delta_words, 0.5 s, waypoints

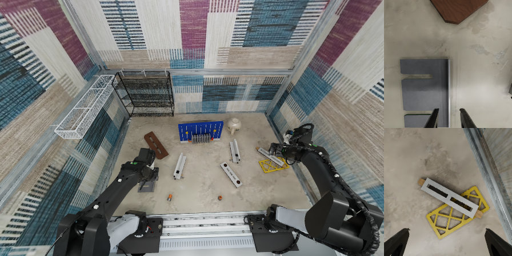R 469 660 359, 16 88 45, 94 1 -34, 92. L -227 738 265, -1 97 25, 100 0 2, 28. Camera 799, -1 77 63, 100 1 0

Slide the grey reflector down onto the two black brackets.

R right 5 down 24 away 12 tipnear 9 ccw 18 tipright 3 close 21 L down 34 tipaway 0 close 1
